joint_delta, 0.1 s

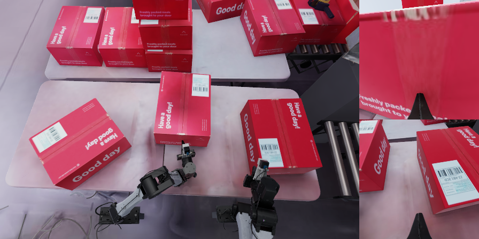R joints -11 29 55 -60 0 0, 182 -345 287, 82 -16 -55, -20 -98 -1, 0. L joints -61 140 68 72 -72 2, 377 -30 90, 98 20 0, 20 -98 -4, 0. Camera -17 0 1248, 42 -1 -91, -1 -100 1

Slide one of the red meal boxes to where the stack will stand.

L510500509500510501500
